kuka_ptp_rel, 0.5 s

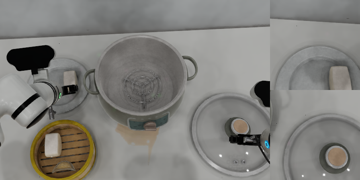R joints 77 63 -21 122 31 -42 -42, 272 -264 112, 27 -6 -96, -22 -98 0, 62. L joints -45 -98 130 66 -31 -51 -53, 494 198 64, 51 -3 -86, 0 -100 3, 52. Camera 112 37 796, 44 -5 -90, -12 -99 0

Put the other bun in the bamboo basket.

R: GRIP(62.0)
L: PTP_REL {A1 -6.02, A2 -3.63, A3 -1.14, A4 -16.08, A5 -8.27, A6 7.62, A7 8.83}
L: GRIP(52.5)
